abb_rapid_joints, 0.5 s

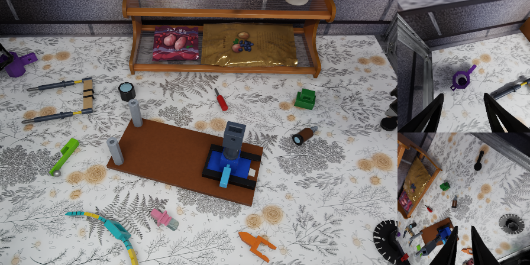R joints -3 67 67 -60 0 46, 281 -322 205, 48 -4 -88, -68 -65 -34, 24. L joints 23 129 103 -23 23 27, 561 468 90, 70 -14 -70, -21 -98 -2, 73. Camera -30 4 590, 59 -2 -81, -2 -100 1
T_ROB_R: MoveAbsJ [-3.4,67.4,66.8,-60.3,0.1,45.8], vmax, fine, tool0;
T_ROB_R: g_MoveTo 24.2;
T_ROB_L: MoveAbsJ [22.6,129.2,102.5,-23.0,23.3,26.6], vmax, fine, tool0;
T_ROB_L: g_MoveTo 72.6;

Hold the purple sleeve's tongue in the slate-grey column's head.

T_ROB_R: MoveAbsJ [-3.4,67.4,66.8,-60.3,0.3,45.8], vmax, fine, tool0;
T_ROB_R: g_MoveTo 24.0;
T_ROB_L: MoveAbsJ [22.7,132.5,103.8,-22.4,22.6,26.7], vmax, fine, tool0;
